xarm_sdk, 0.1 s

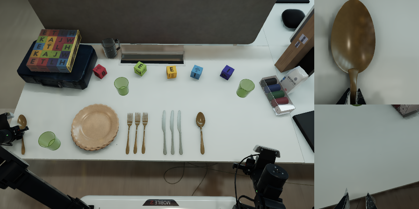R 208 -350 156, 77 -19 -61, -23 -97 1, 16. L 331 665 17, 49 0 -87, 31 -94 17, 6. Camera -2 4 958, 47 2 -88, 3 -100 -1
right.set_servo_cartesian([208.1, -350.1, 155.9, 179.4, -52.5, -12.8])
right.set_gripper_position(160)
left.set_servo_cartesian([330.6, 665.4, 17.3, 168.7, -27.5, 23.4])
left.set_gripper_position(63)

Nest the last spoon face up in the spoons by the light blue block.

right.set_gripper_position(169)
left.set_servo_cartesian([330.7, 657.1, 53.0, 168.7, -27.5, 23.3])
left.set_gripper_position(0)
